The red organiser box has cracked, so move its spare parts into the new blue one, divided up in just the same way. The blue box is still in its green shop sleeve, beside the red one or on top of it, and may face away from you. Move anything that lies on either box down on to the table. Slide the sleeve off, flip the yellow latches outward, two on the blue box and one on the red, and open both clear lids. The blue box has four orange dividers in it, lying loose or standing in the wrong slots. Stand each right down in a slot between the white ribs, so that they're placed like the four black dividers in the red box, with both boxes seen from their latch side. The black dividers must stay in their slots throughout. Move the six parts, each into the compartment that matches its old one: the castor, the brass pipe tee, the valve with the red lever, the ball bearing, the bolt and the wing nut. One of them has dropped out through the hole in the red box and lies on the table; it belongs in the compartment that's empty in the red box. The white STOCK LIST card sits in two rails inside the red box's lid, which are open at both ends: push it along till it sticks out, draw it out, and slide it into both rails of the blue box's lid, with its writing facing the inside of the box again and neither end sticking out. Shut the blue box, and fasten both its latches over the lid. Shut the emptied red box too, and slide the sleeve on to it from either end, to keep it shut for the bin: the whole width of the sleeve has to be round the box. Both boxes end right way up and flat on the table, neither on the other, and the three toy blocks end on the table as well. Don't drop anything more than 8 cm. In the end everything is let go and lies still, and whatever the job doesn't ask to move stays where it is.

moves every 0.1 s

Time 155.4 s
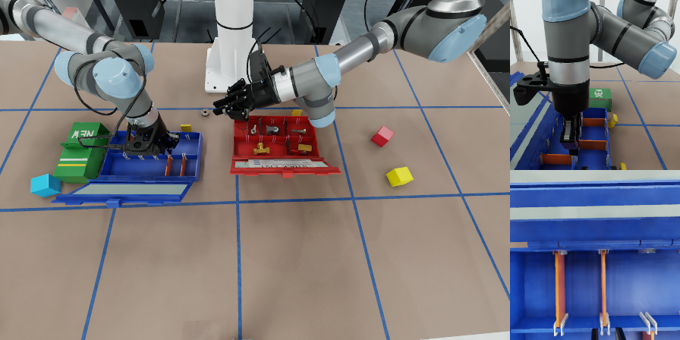C565 R440664339500600501400500499019 L480626355409542496496500600024

R550495493
R527498497
R514499499
R507500500
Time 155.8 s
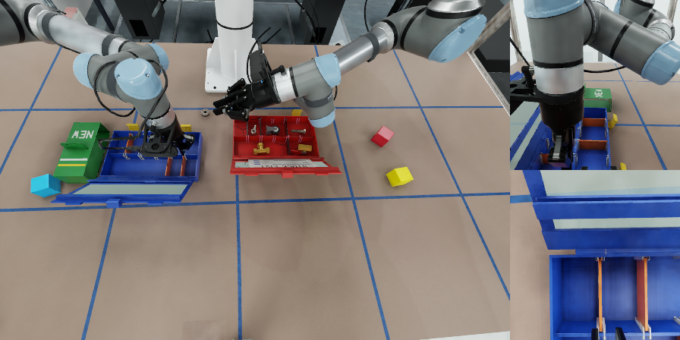C565 R449663338500600500400500499019 L480626355409542496496500600024

R504501500
R502501500
hold
hold
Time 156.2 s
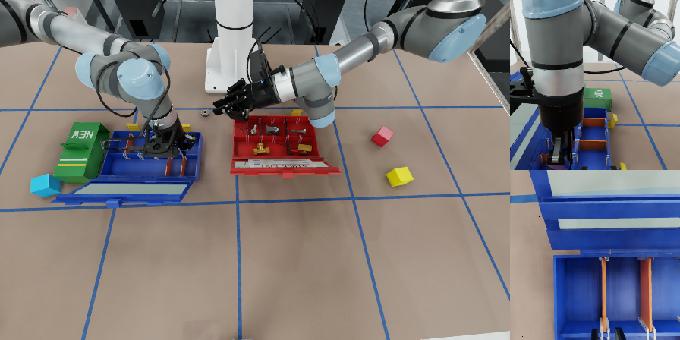C565 R449663338500600500400500499019 L480626355409542496496500600024

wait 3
R500501494
R500502488
R500503483
R501503478
R501503476
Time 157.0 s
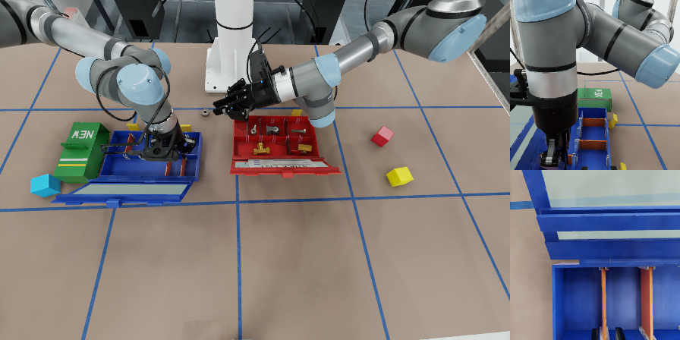C565 R449664335500600500400500499019 L480626355409542496496500600024

R501503476
R501508481
R501513487
R501517492
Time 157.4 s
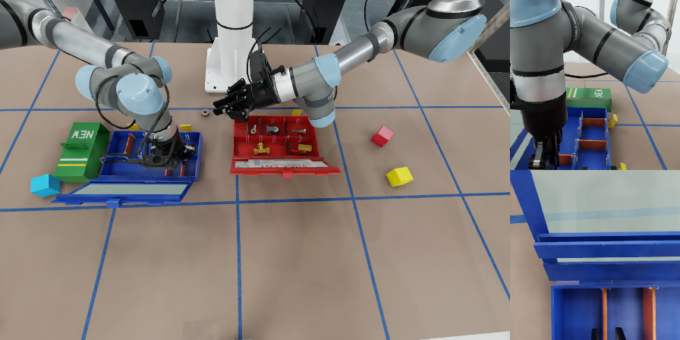C565 R450666330500600500400500499019 L480626355409542496496500600024

R500521495
R500522497
R501524499
R501520500
